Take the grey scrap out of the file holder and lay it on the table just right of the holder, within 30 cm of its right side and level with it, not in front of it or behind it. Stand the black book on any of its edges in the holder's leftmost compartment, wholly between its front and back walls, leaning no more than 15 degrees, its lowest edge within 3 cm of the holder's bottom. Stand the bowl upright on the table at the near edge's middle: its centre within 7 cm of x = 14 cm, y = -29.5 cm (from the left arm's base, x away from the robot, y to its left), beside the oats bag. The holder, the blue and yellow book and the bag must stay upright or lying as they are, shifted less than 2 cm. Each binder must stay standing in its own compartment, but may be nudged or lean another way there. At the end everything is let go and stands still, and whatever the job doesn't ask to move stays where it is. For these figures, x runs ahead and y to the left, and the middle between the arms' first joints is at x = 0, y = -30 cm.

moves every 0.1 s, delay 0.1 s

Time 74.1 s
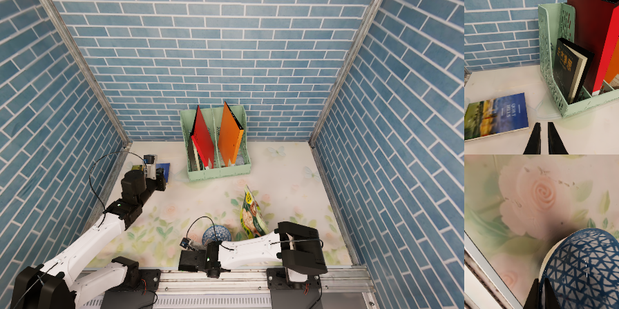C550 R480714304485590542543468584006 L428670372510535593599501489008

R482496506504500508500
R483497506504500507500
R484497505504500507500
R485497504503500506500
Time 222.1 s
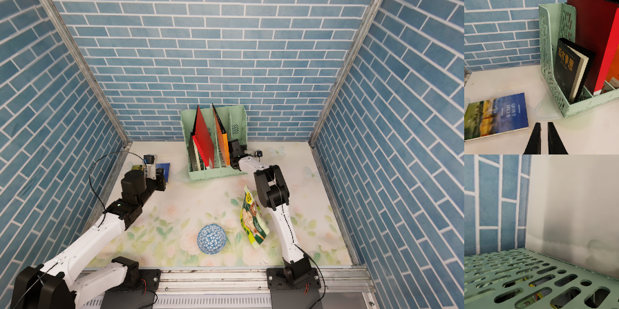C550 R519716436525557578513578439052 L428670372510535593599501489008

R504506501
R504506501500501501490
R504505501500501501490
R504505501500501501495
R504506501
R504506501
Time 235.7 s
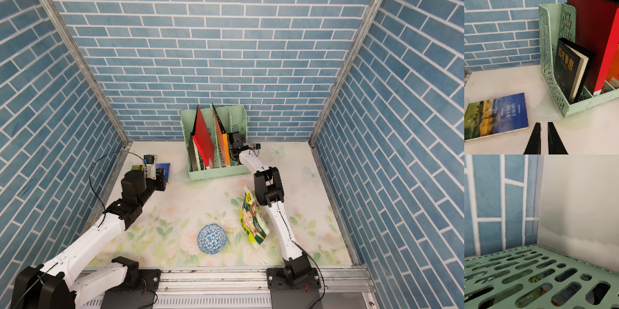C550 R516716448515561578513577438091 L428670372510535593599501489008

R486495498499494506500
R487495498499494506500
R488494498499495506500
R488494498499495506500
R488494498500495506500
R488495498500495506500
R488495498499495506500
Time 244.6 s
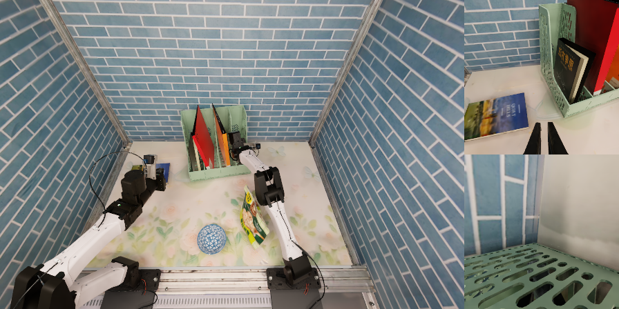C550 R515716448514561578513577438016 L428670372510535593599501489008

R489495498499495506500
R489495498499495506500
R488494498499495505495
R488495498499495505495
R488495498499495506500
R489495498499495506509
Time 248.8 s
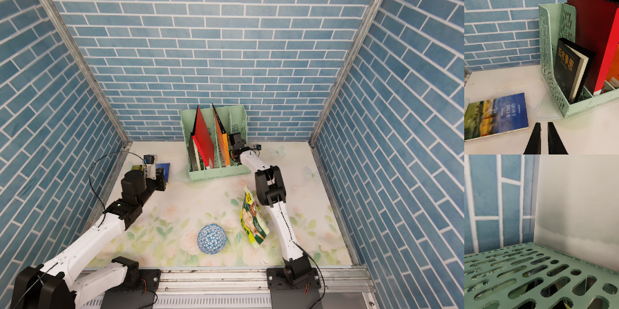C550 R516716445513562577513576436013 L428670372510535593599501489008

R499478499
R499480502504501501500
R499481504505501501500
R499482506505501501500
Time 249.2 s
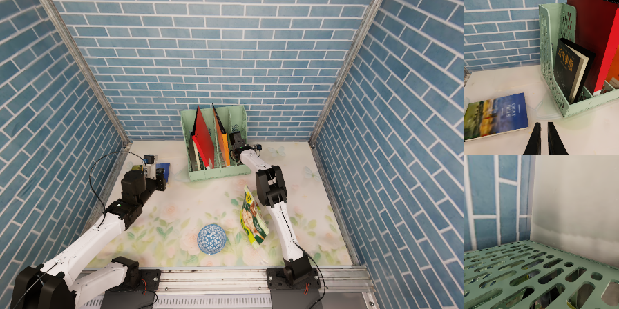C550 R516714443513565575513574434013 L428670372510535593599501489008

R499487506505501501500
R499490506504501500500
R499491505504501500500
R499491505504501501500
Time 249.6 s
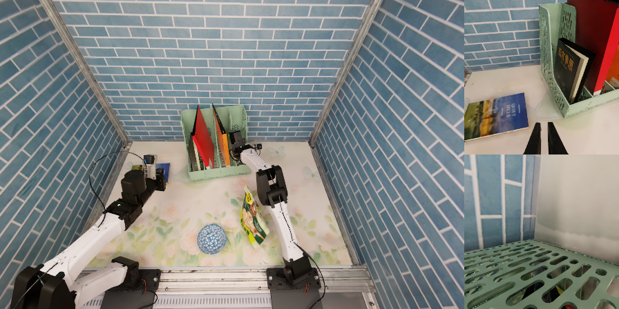C550 R516713443513564576513575435013 L428670372510535593599501489008

R499493505503500501508
R499495504
R499496503
hold
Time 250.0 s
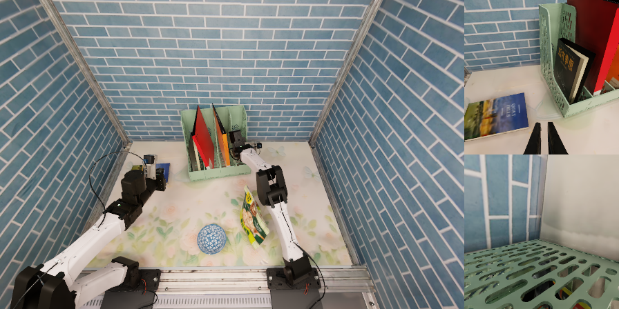C550 R516711445513562578512577437012 L428670372510535593599501489008

hold
R500503499
R500503499
R500503499
R500503499
R500503499
R501501493498500500507
R502500488497500500500
R503498478495500500500
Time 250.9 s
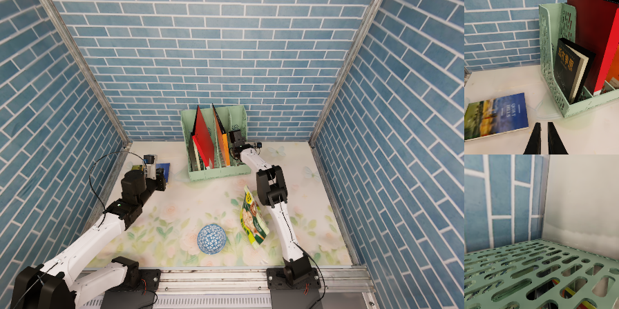C550 R516711444513562578512577437011 L428670372510535593599501489008

R503493473494500500500
R503492470493500500507
R502493471493500500500
R501499472492499500500
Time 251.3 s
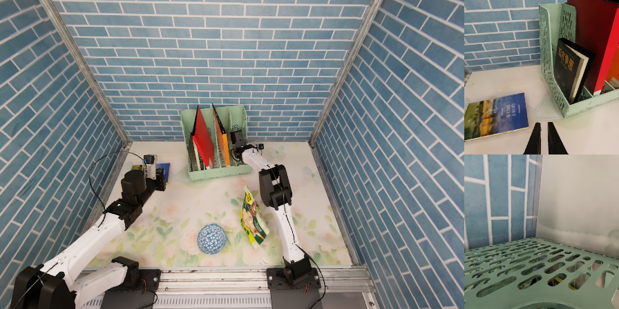C550 R518707437513564575513574434010 L428670372510535593599501489008

R501505475492499500500
R500508477492499500500
R500509479492499500500
R499508481492499500500
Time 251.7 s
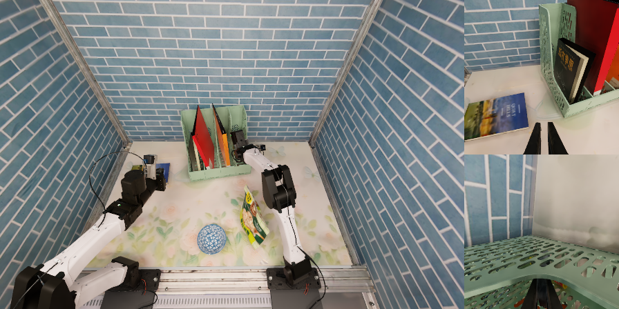C550 R519705432513567573513572431009 L428670372510535593599501489008

R499507483493499500500
R498506483493499500500
R499507482493499500500
R499507483494499501500
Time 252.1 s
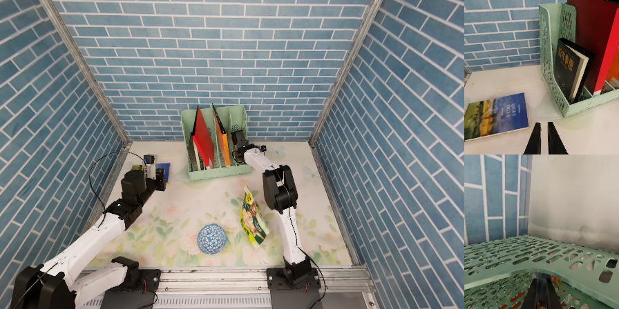C550 R519704429514569571514569429009 L428670372510535593599501489008

R498508485494499501500
R497508489495499501500
R497508491496499501500
R497508491496499500500
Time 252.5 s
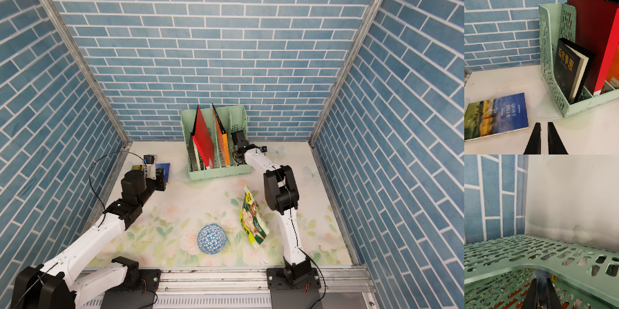C550 R520704427513571570513568428009 L428670372510535593599501489008

R497508492496499500500
R497506493497499500500
R498504495
R500503497
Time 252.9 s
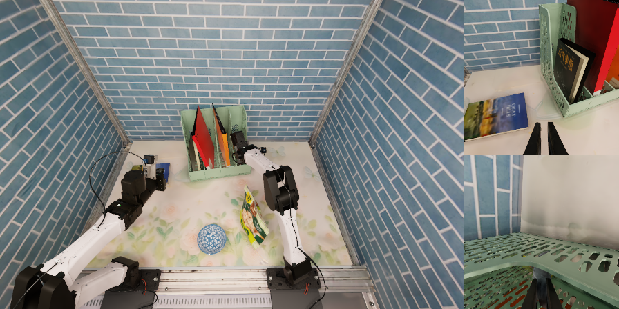C550 R519706425513572568514566427009 L428670372510535593599501489008

hold
hold
hold
R499494496499500501500
R498489492499499502500
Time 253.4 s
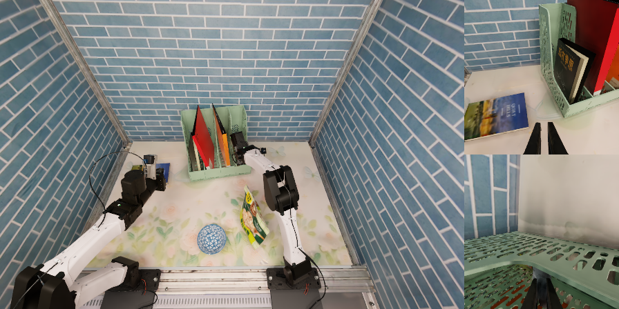C550 R519706425513573567514566426009 L428670372510535593599501489008

R499479486498498502500
R499471481498498502500
R501464478
R502463476
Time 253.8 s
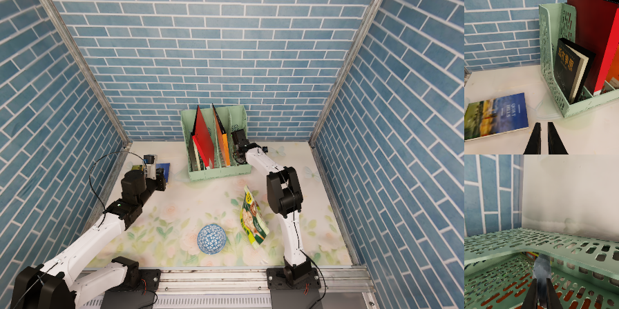C550 R519698421510574567513566426009 L428670372510535593599501489008

R504466475497499499500
R505469475496499499500
R510474480496499500500
R513476485497499501500
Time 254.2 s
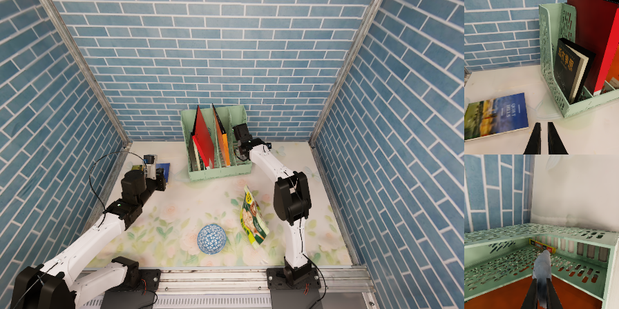C550 R520684414509574567514566426009 L428670372510535593599501489008

R525481493500498502500
R535485500502496504500
R545496507503495504500
R544503513504494504500
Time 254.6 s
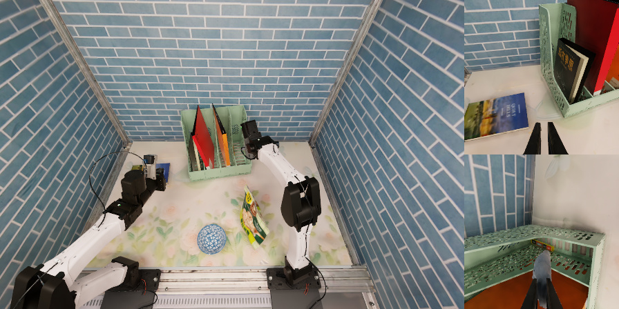C550 R528678410505574567512566426009 L428670372510535593599501489008

R529506515505493504500
R522512518506491504500
R522515521508491505500
R519514521509491505500
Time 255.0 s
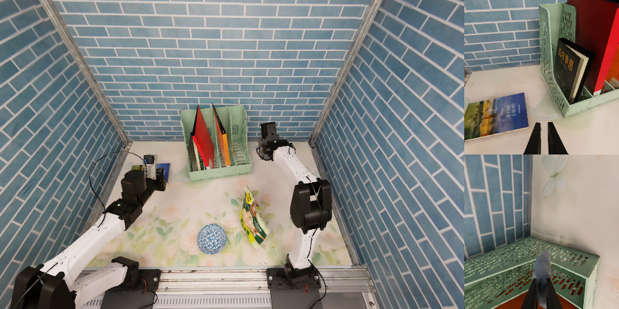C550 R541682412500574567511567426009 L428670372510535593599501489008

R518518523510493504500
R513522526512493504500
R508524526512493504500
R504532528512493504500
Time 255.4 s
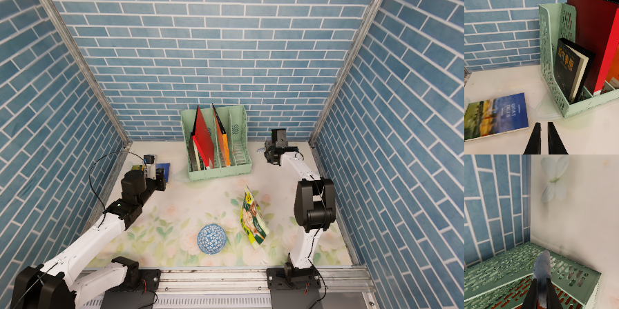C550 R548689415494570571510571430009 L428670372510535593599501489008

R502538530511494503500
R501539527509494502500
R499537524509495502500
R499529522509496502500
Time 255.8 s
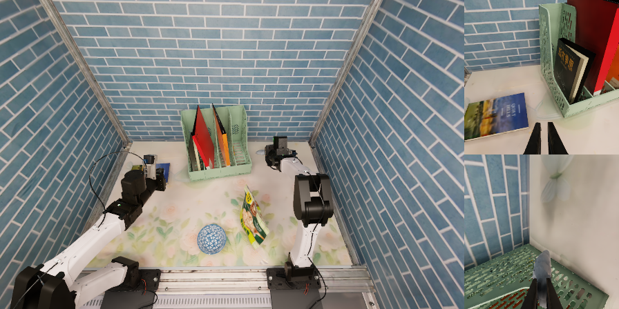C550 R548700420488565575510576435009 L428670372510535593599501489008

R500525521509497501500
R500524518508497501500
R501521515506498500500
R502520512505498500500
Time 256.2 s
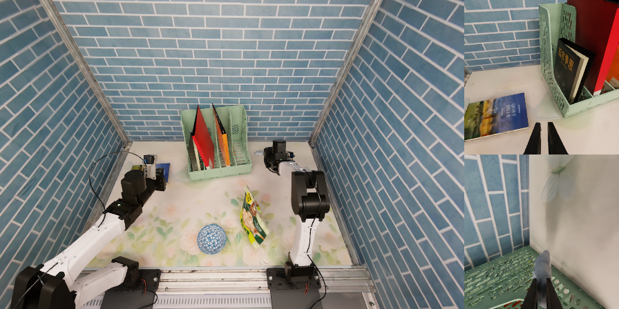C550 R547705423485560578509580441009 L428670372510535593599501489008

R502519511504499499500
R502520510504499499500
R503523509
R502524508
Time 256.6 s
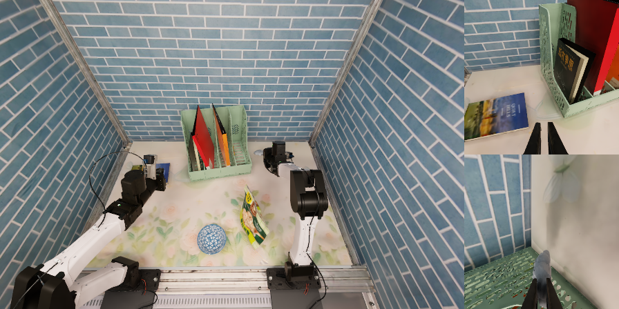C550 R547707425484557581509582444009 L428670372510535593599501489008

R502523508502499499500
R503520507
R503518506
R503516505
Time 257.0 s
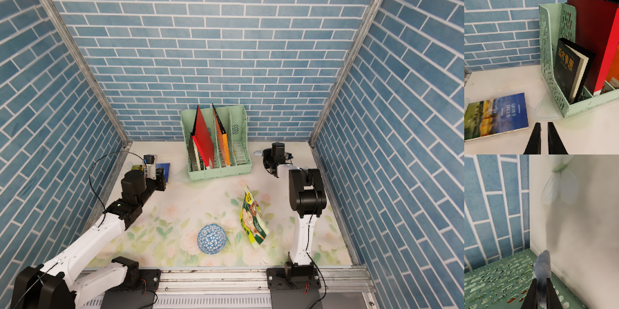C550 R547709426484556581509583445009 L428670372510535593599501489008

R503516504
R503517504
R502515502
R502509501
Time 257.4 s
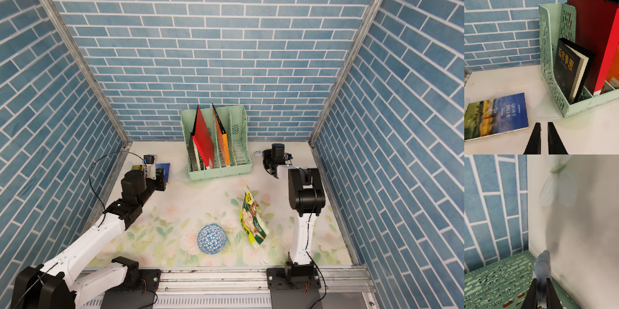C550 R548712427484556581510583445009 L428670372510535593599501489008

hold
R500497502
hold
hold
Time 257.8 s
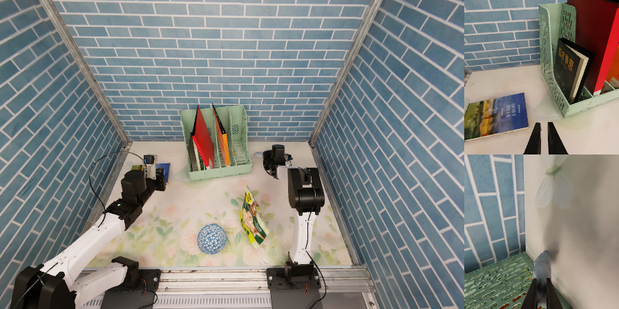C550 R548714427484555582510583446009 L428670372510535593599501489008

hold
R500504500
R500508500
R500508500500500500514
R500506499499500500514
R500503499499500500508
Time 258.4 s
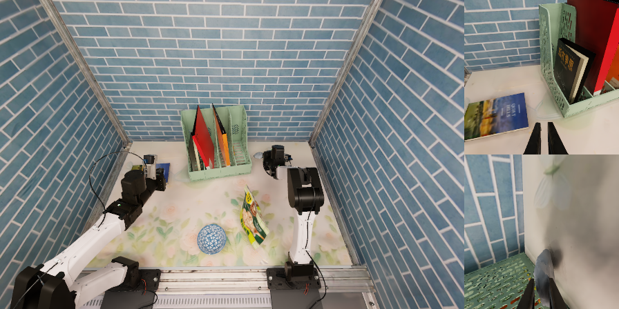C550 R548715427484555582510583446018 L428670372510535593599501489008

R500502499
R500502499
R500502499
R500502499500500500528
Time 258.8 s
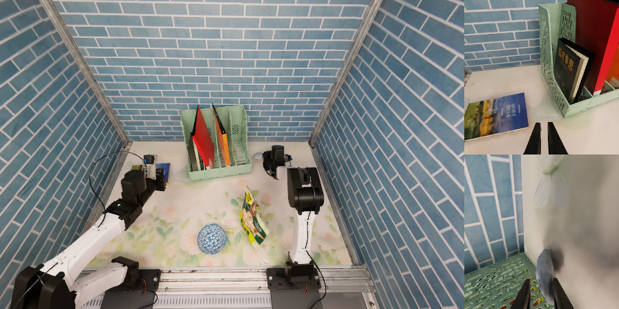C550 R548715427484555582510583446022 L428670372510535593599501489008

R500502499500500500528
R500502499500500500514
hold
hold
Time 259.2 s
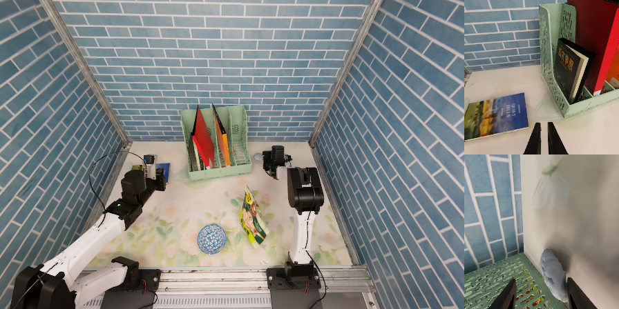C550 R548715427484555582510583446050 L428670372510535593599501489008

hold
R500501500500500500525
R500500500500500500525
R500500500500500500513
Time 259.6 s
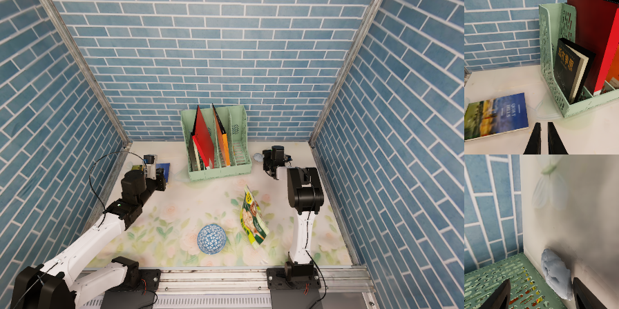C550 R548715427484555582510583446068 L428670372510535593599501489008

hold
hold
hold
R500498498
R501497495
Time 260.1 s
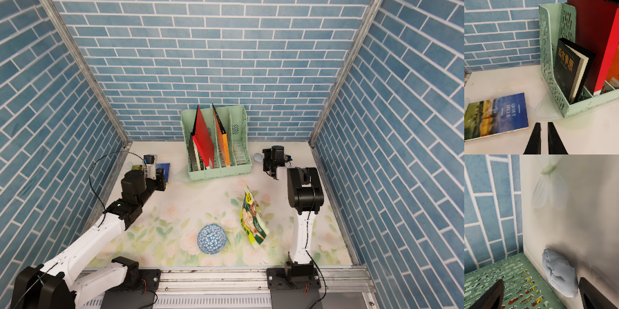C550 R548716427484555582510583446074 L428670372510535593599501489008

R502492489
R503485484
R504469478
R506458472
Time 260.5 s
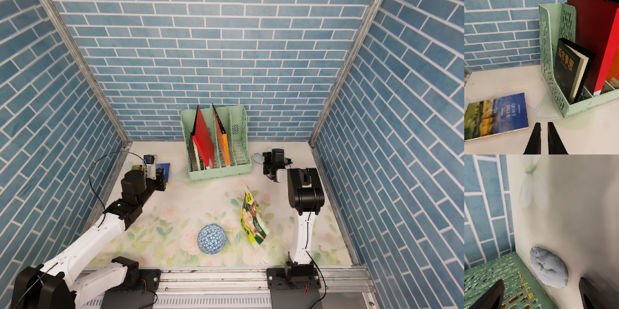C550 R548718423484558580511581443074 L428670372510535593599501489008

R507446469504500501500
R507441467504500500500
R506437466
R505437465
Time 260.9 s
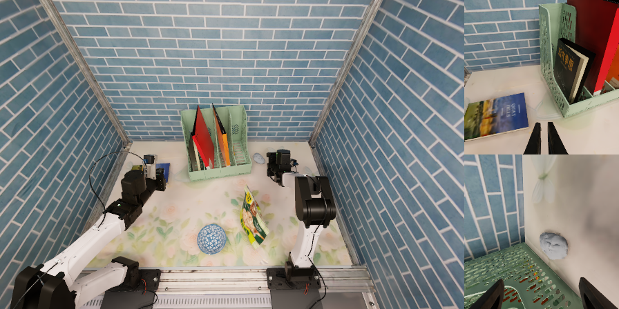C550 R551705413484555582510583445074 L428670372510535593599501489008

R504443469
R504450471
R502472479496500500500
R501486487496500500500
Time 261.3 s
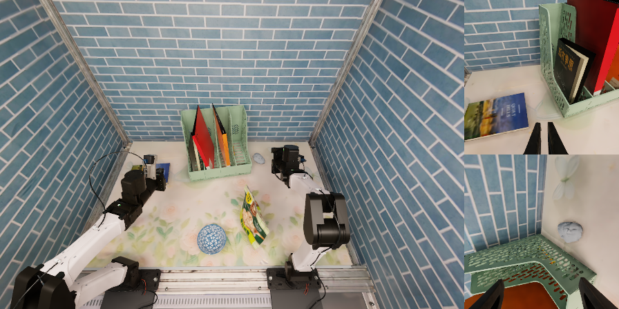C550 R552688405484553583510585448074 L428670372510535593599501489008

R500491494
R500489497
R500485499
R500484500
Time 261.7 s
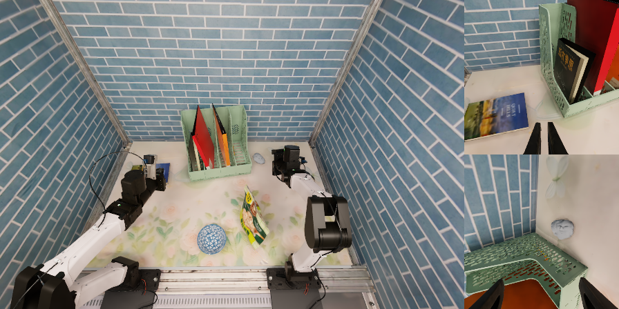C550 R552689402484557581510582444074 L428670372510535593599501489008

R500484500
R500486500
R500491500
R500496500
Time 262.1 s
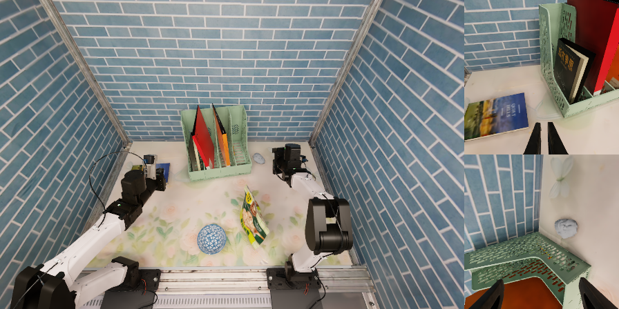C550 R552685402484556582510583445074 L428670372510535593599501489008

hold
hold
hold
hold
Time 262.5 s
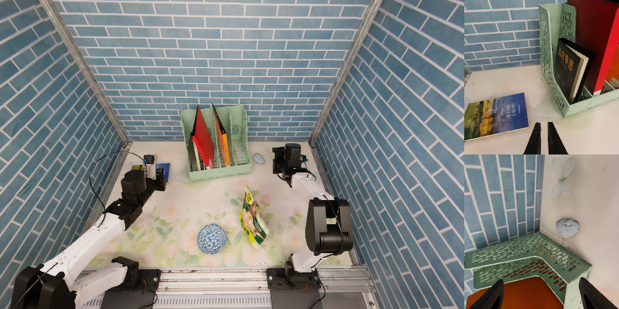C550 R552685402484556582510583445074 L428670372510535593599501489008

hold
hold
hold
hold
